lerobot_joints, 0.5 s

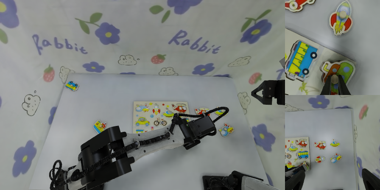R joints -13 77 98 -83 -6 -10, 277 -356 303, 47 -1 -88, -2 -100 0, 94. L joints -68 124 94 -36 -2 -5, 197 -157 40, 18 -35 -92, -89 -46 1, 12. Camera 56 50 678, 48 1 -88, 3 -100 0
{"right_j1.pos": -13.4, "right_j2.pos": 76.9, "right_j3.pos": 97.7, "right_j4.pos": -83.1, "right_j5.pos": -6.0, "right_j6.pos": -10.4, "right_grip.pos": 100, "left_j1.pos": -68.0, "left_j2.pos": 124.4, "left_j3.pos": 94.0, "left_j4.pos": -36.5, "left_j5.pos": -1.8, "left_j6.pos": -4.9, "left_grip.pos": 12}

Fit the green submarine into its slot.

{"right_j1.pos": -13.4, "right_j2.pos": 76.9, "right_j3.pos": 97.7, "right_j4.pos": -83.1, "right_j5.pos": -6.0, "right_j6.pos": -10.4, "right_grip.pos": 100, "left_j1.pos": -68.0, "left_j2.pos": 124.7, "left_j3.pos": 91.9, "left_j4.pos": -35.0, "left_j5.pos": -2.8, "left_j6.pos": -5.9, "left_grip.pos": 0}
